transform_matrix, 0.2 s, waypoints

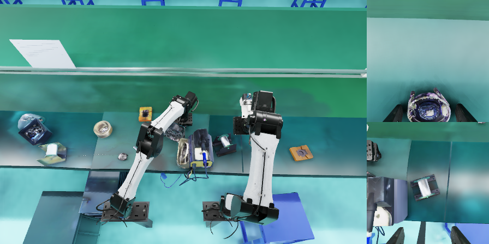R 271 -269 307, 48 1 -88, 1 -100 -1, 51. L 459 -33 16, 14 1 -99, -1 -100 -1, 57. Camera -130 -38 976, 53 0 -85, 0 -100 0
right matrix: 0.876 0.007 0.482 0.271 0.003 -1.000 0.009 -0.269 0.482 -0.007 -0.876 0.307; gripper: 0.051
left matrix: 0.990 -0.009 0.141 0.459 -0.011 -1.000 0.009 -0.033 0.141 -0.010 -0.990 0.016; gripper: 0.057

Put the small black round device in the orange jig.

right matrix: 0.877 0.007 0.480 0.271 0.003 -1.000 0.010 -0.269 0.480 -0.007 -0.877 0.307; gripper: 0.050
left matrix: 0.990 -0.009 0.141 0.460 -0.010 -1.000 0.008 -0.032 0.141 -0.010 -0.990 0.019; gripper: 0.051
